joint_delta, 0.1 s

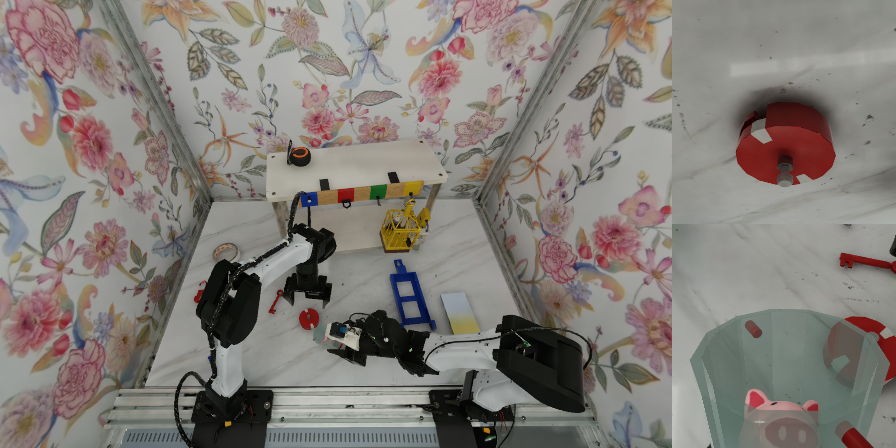R joints 63 84 25 28 -9 -12, 143 44 78, 23 83 -51, 97 -21 9, 51. L joints -34 112 88 -80 7 -26, 246 120 83, -27 3 -96, -11 -99 0, 89. Camera -110 31 878, 64 1 -77, 0 -100 -1

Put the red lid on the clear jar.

R500500500500500500460 L496496456558503495501
